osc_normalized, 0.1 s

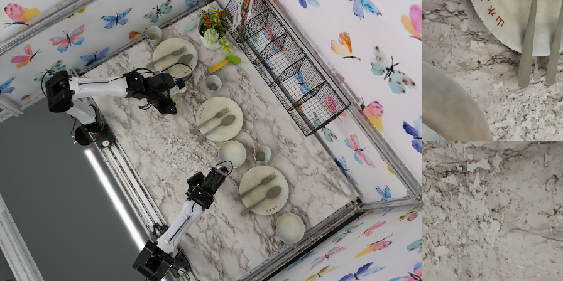R 244 -143 109, 11 41 -91, 5 -91 -41, 0. L 309 151 125, 30 -39 -87, 7 -90 43, 6. Camera 197 -303 1445, 13 20 -97, 84 -54 0

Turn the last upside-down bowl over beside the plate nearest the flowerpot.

[0.014, -0.088, 0.024, -0.042, -0.014, -0.038, 1.00, 0.046, 0.008, 0.002, 0.065, 0.019, -0.020, 1.00]
